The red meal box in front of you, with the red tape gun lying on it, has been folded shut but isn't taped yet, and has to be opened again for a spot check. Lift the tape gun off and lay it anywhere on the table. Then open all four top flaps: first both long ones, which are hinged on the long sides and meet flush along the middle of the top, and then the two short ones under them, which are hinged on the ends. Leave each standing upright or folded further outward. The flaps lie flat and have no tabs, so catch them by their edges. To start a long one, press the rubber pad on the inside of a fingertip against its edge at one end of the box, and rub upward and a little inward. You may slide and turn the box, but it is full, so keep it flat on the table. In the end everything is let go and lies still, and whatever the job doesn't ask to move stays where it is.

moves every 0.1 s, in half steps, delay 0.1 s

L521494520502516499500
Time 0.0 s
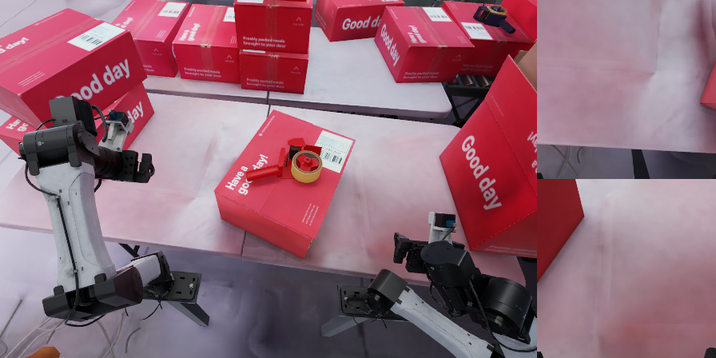C555 R596663320509554584600498491095 L419640352504588547600500492095

L539488540502532499500
L559480554503546498500
L568474562507552496500
L576476560509554495500
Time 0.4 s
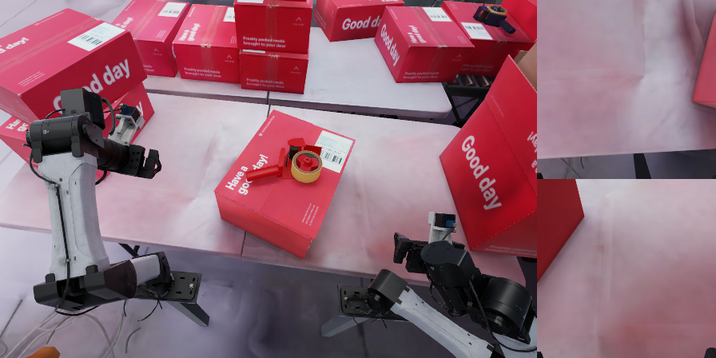C555 R596663320509554584600498491095 L425640359513589543597499475095

L582474554511554496500
L562474536511540496500
L565476532510538494500
L572478532510542494500
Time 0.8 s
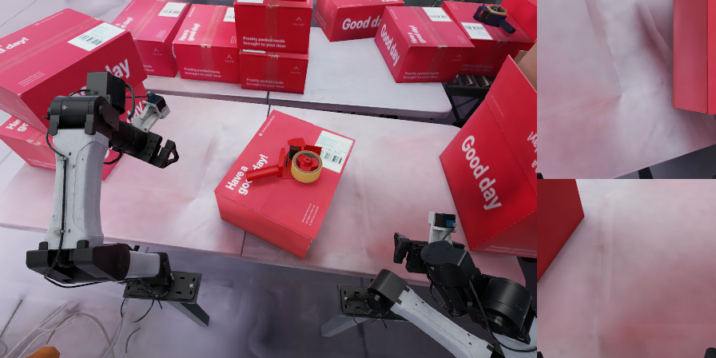C555 R596663320509554584600498491095 L435638366523588541589498455095

L564480527510536494500
L570484529509538492500
L578482526509542492500
L571482523508538493500
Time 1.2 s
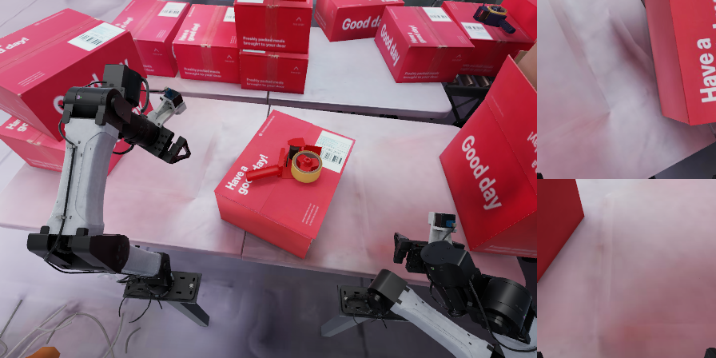C555 R596663320509554584600498491095 L445637371532587537579498439095

L578484522508540493500
L582484517507540492500
L575484514508536491500
L580486511508538491500
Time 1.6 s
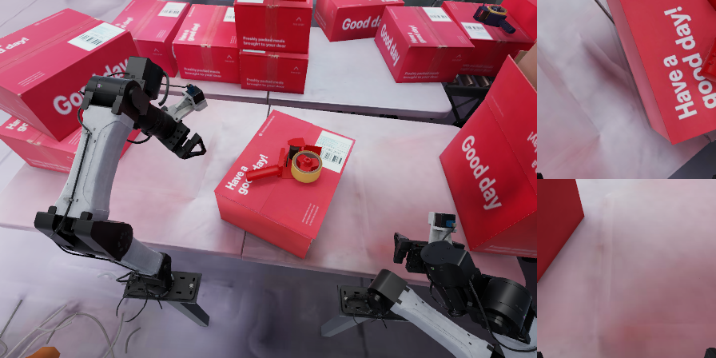C555 R596663320509554584600498491095 L457637374540586531565497424095

L586488508508540491500
L582484506508538491500
L585486504507540489500
L583488500506538490500
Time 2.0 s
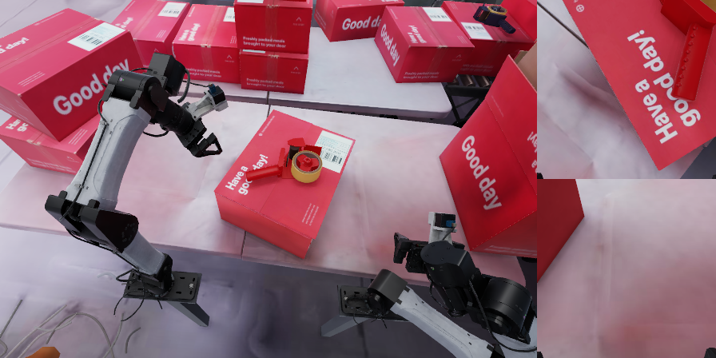C555 R596663320509554584600498491095 L467637376546585526552497415095

L584488497506538490500
L561490497505528493500
L550490494505524493500
L544488493505522493500
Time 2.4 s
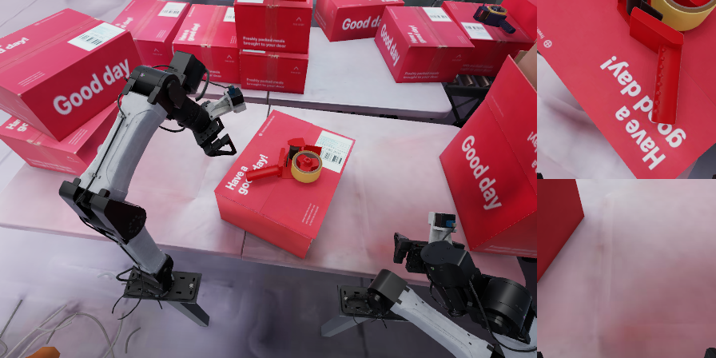C555 R596663320509554584600498491095 L477637376551584519538498408095

L548488491504522491500
L546490492504520491500
L540492493502518492500
L536490495502516492500
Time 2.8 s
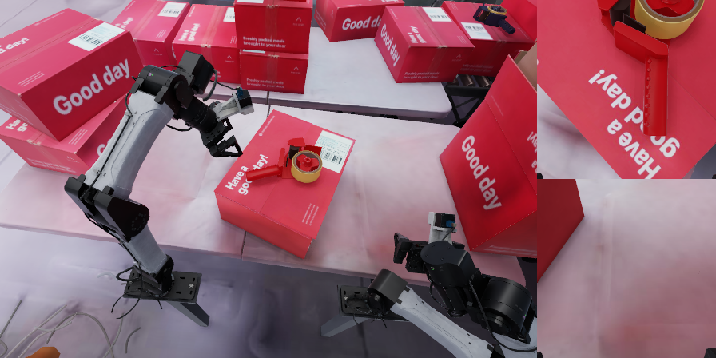C555 R596663320509554584600498491095 L482637375553583516532498405095

L535490496502514492500
L534492494502514492500
L535492493503514494500
L529490495503514494500
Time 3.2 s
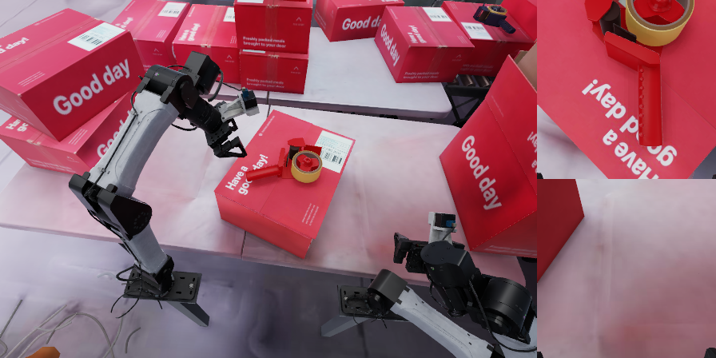C555 R596663320509554584600498491095 L485637375554583515528498404095

L523490496501510495500
L517490497501508495500
L516492495500506493500
L516492495500506493500
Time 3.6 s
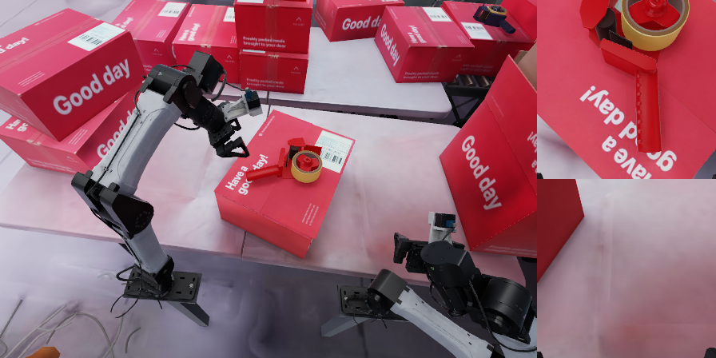C555 R596663320509554584600498491095 L486637375555582514527499404095

L515492494499506494500
L513494495500506496500
L512494493500506496500
L513494495500506496500
L513494495500506496500
L513494495500506496500
L513494495500506496500
L512494493500506496500
L513494495500506496500
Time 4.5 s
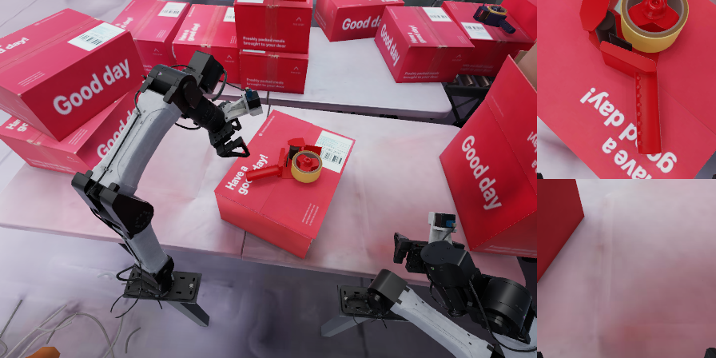C555 R596663320509554584600498491095 L486637375556582514526499403095

L510496497500504496500
L506496499
L506496499
L504496500
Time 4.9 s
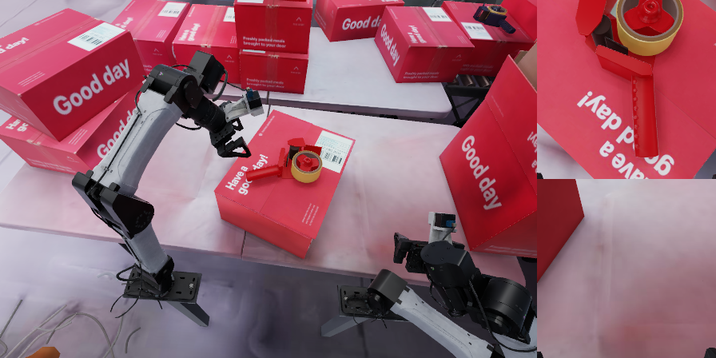C555 R596663320509554584600498491095 L487636374557581513525499403095

L504496500
L504496500
L504498500
L504498500
L504498500
L504498500
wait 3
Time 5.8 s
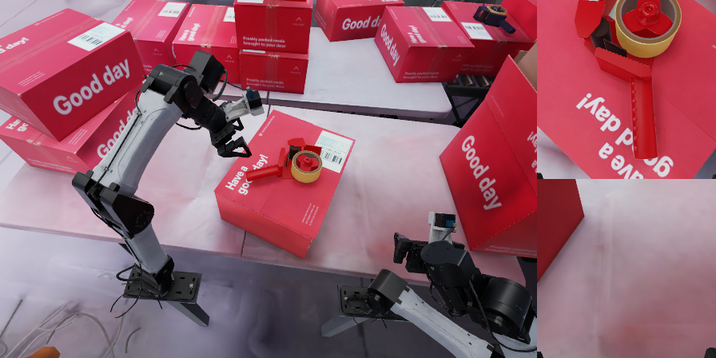C555 R596663320509554584600498491095 L487636374557581513524498403095

hold
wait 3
L513526499498500508500
L528552496496498514500
L536574495495496519500
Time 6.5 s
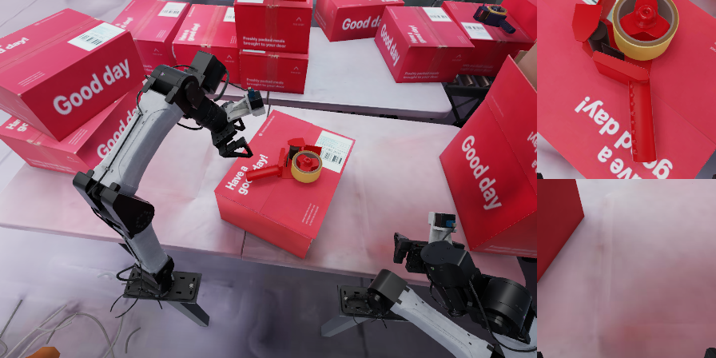C555 R596663320509554584600498491095 L490638373557581511521499402095

L535588500493490525500
L533584509498486524500
L531582514498484524500
L530584515499484522500
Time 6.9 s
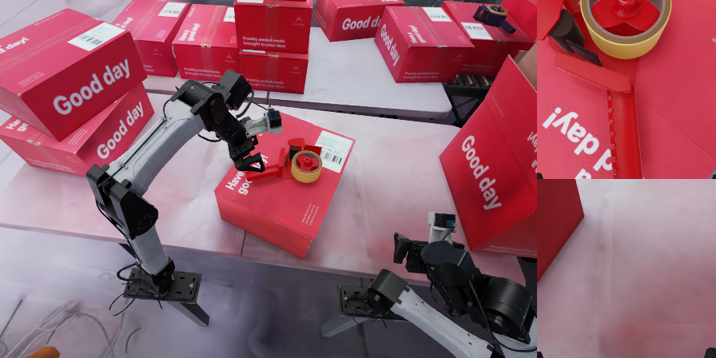C555 R596663320509554584600498491095 L498650370548587507520497402095

L525580515499484519500
L518572515498486517500
L514556515501486513500
L507546517502488511500
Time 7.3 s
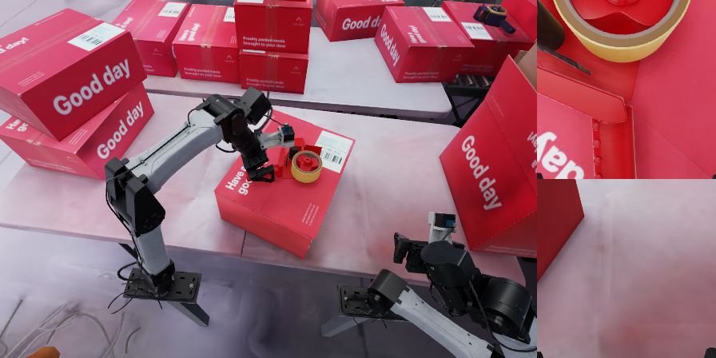C555 R596663320509554584600498491095 L504661371542591507523497403095

L504542514502490508500
L501540513502490508500
L500538512501492506500
L499534510500492507500
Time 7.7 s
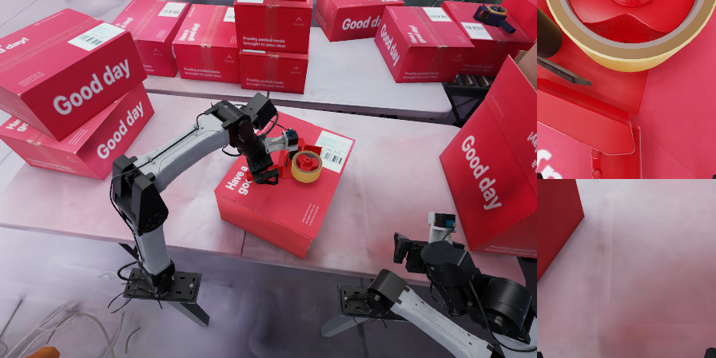C555 R596663320509554584600498491095 L506665372541591509525498403095

L498532508500492507500
L498532508500492507500
L499534505500494507500
L496530505500494507500
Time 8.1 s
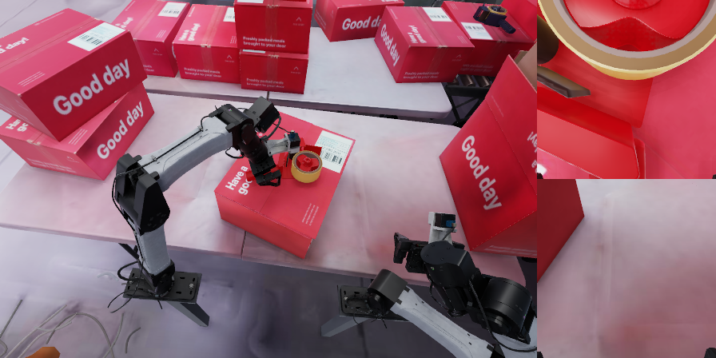C555 R596663320509554584600498491095 L507668373541591509525498403095

L493524504500494507500
L489520504500494507500
L489516504500492507500
L488518503500492507500
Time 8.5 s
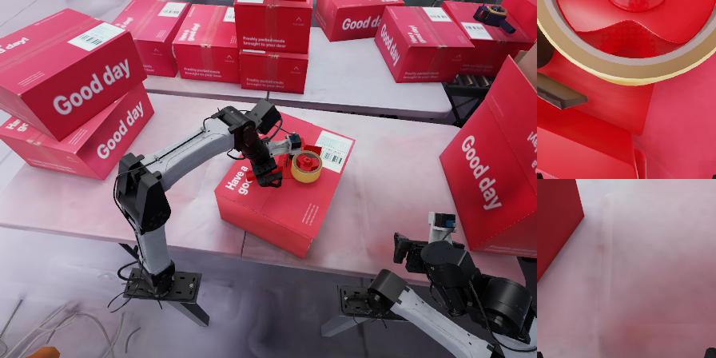C555 R596663320509554584600498491095 L508668373541591509525499403095

L488518503500494507500
L488518503500494507500
L488516503500494507500
L487516501500494507500
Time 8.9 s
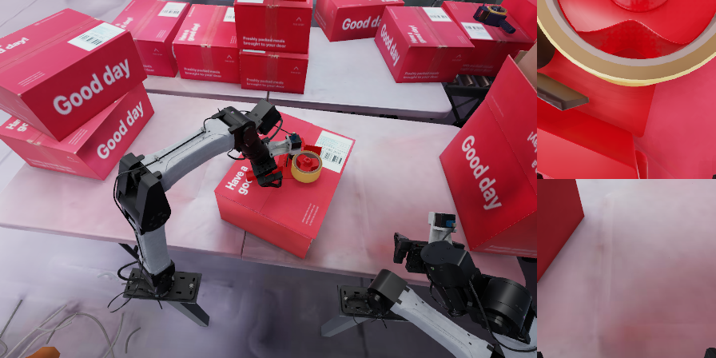C555 R596663320509554584600498491095 L508669373541591509525499403095

L487516501500494507500
L487516501500494507500
L487514501500494507500
L487514501500494507500
L488510503499494505500
L489508502499496505500
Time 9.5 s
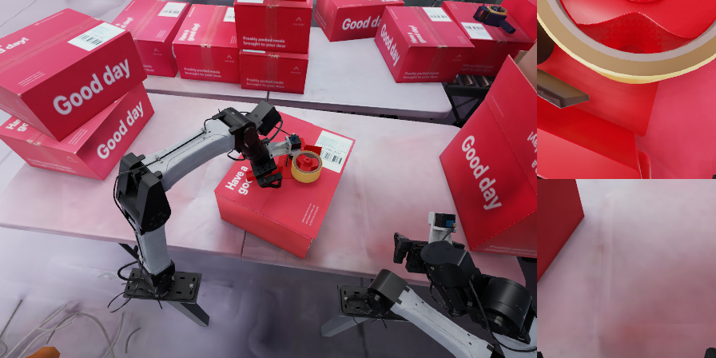C555 R596663320509554584600498491095 L507670373539591510526499403095

L489508502499496505500
L489508502499496505500
L489508502499496505500
L489508502499496505500
L491508501
L493506500
L495506499
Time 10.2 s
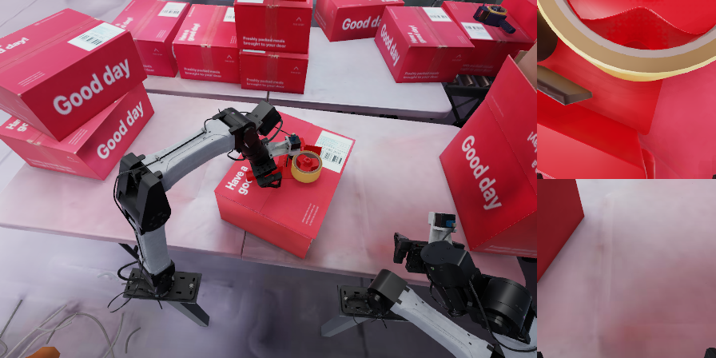C555 R596663320509554584600498491095 L507670373538592510527499404095

L495504499
hold
hold
hold
R500500500500500500460 L497500499500500500460
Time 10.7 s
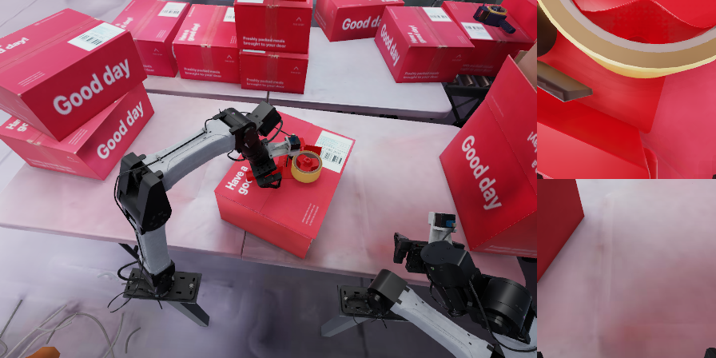C555 R596663320509554584600498491085 L506670373537592510527499404085

R500500500500500500460 L497500499500500500460
R500500500500500500469 L497500499500500500460
R500500500500500500489 L497500499500500500460
R500500500500500500494 L497500499500500500460
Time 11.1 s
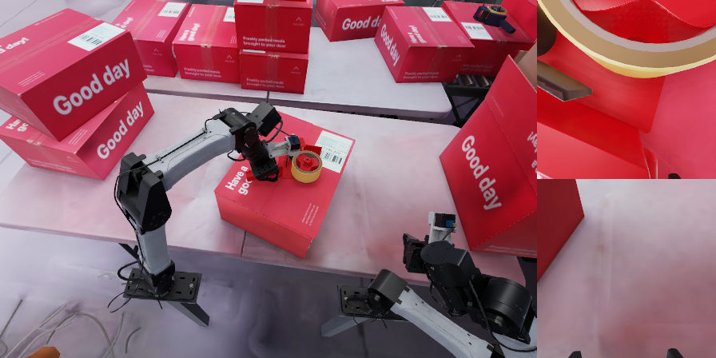C555 R596663320509554584600498491046 L506670373537592510527500404030

L498500497499500498471
L498500497499500498471
L500500496499500498471
L500500496
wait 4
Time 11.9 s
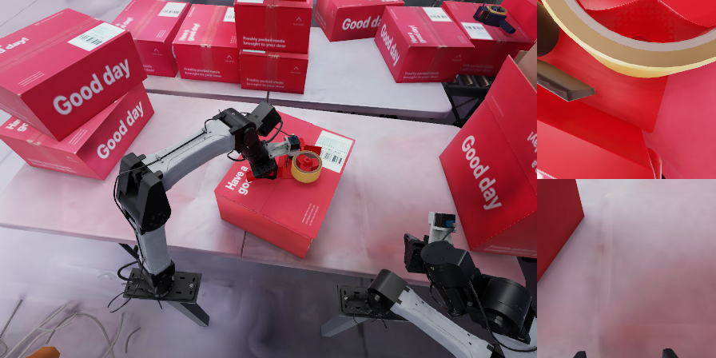C555 R596663320509554584600498491045 L506671373538592511528500404030

hold
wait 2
L489472502
L478444506
L472416507
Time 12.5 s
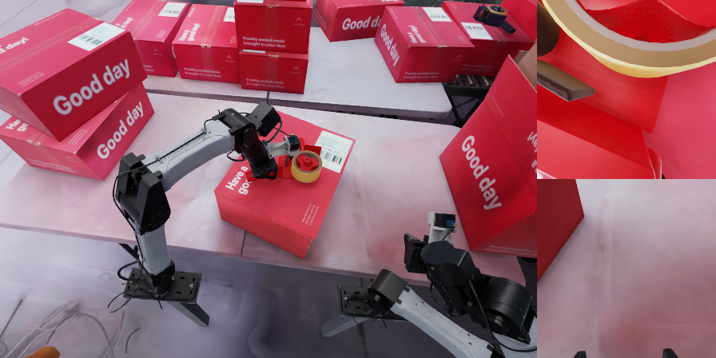C555 R596663320509554584600498491045 L505670373536593509528499404030

L481422511
L473424525507490492490
L464428537511482487490
L457424546514478485490
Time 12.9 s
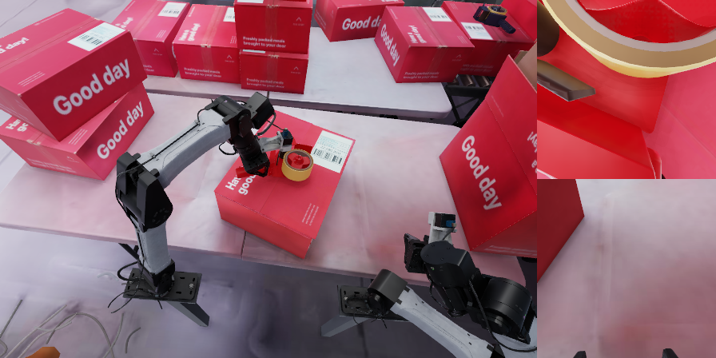C555 R596663320509554584600498491045 L497666372529596503532494406030

R482486508494492494500 L449424555520470483490
R465470516490482490500 L436428558523464484490
R457464518487480489500 L444432551525466483490
R446458522487476489500 L443436549525466483490
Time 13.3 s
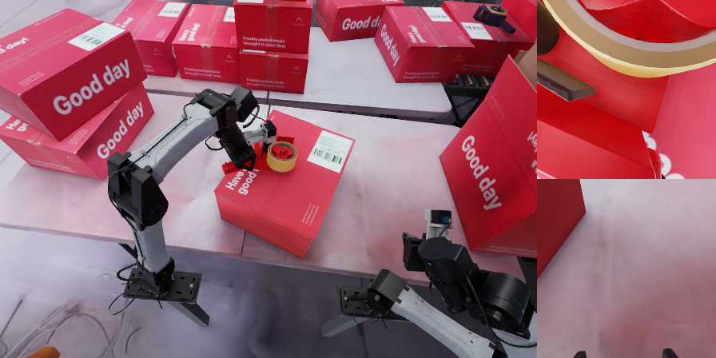C555 R592660321507558581600493496045 L485665378526596507548493413030

R441462523487474489500 L446440554528466484490
R445464520489476493500 L456442556528468484490
R439466522489474493500 L450442561530466485490
R434466522488472491500 L442446568531462486490
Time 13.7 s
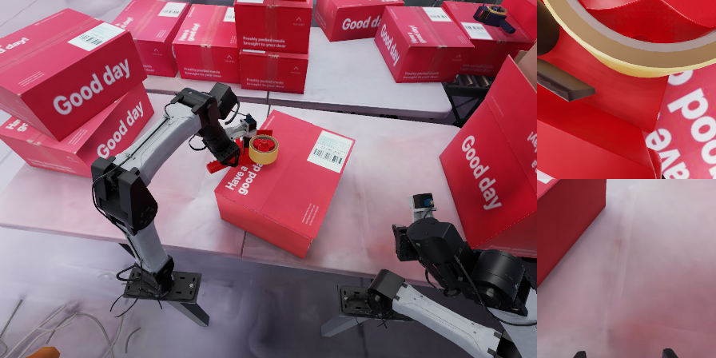C555 R584655325502565576598486509045 L472666381524596511564493423030

R438468520489474493500 L449444564531466486490
R430470522488474491500 L446446566532466488490
R426474524486476492500 L444448567532466491490
R420472526486472492500 L445450569533466490490
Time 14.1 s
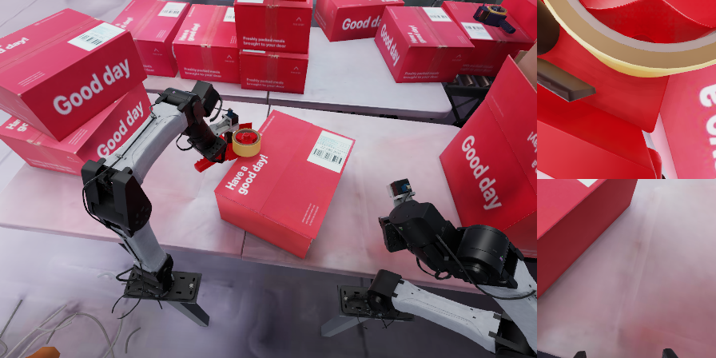C555 R573651329498571571595480523045 L462667385521597515577493436030

R414478527486470492500 L443454570534466492490
R410482524486468492500 L443460570535466493490
R407482524486468492500 L444462572535466493490
R432484514491476496500 L465452567538476494490
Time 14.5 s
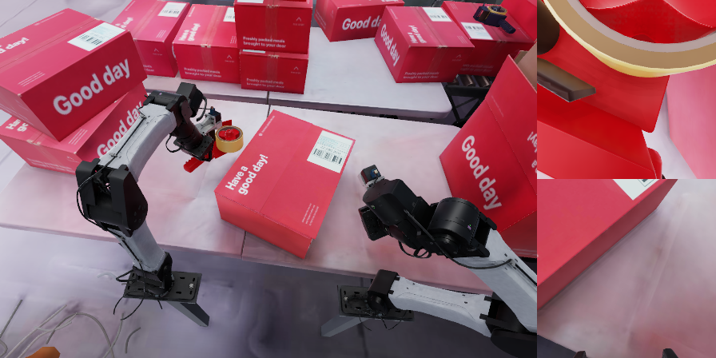C555 R560649334494577563589476538045 L451672388516597516587494451030

R432490514491478496500 L466462568540478493490
R428494512489476497500 L465472571541478495490
R414492515488472495500 L457486573539474496490
R429492513492478498500 L464472574539478496490
